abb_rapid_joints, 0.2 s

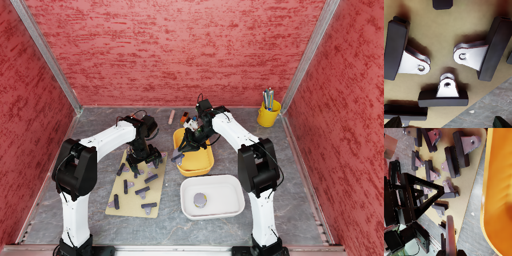R joints 23 121 104 -61 -44 20, 365 -24 149, -14 69 -71, 8 -71 -70, 7. L joints -25 119 93 -69 9 -57, 325 122 70, -14 -10 -99, 53 -85 1, 77. Camera -128 -62 888, 63 0 -77, 0 -100 0
T_ROB_R: MoveAbsJ [23.0,121.3,104.1,-61.5,-44.2,20.2], vmax, fine, tool0;
T_ROB_R: g_MoveTo 7.3;
T_ROB_L: MoveAbsJ [-25.2,118.5,92.8,-68.6,8.9,-57.2], vmax, fine, tool0;
T_ROB_L: g_MoveTo 76.8;

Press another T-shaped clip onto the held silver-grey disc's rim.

T_ROB_R: MoveAbsJ [22.7,120.3,103.3,-60.4,-44.1,18.4], vmax, fine, tool0;
T_ROB_R: g_MoveTo 0.0;
T_ROB_L: MoveAbsJ [-25.0,118.8,92.9,-70.4,10.0,-56.7], vmax, fine, tool0;
T_ROB_L: g_MoveTo 77.7;
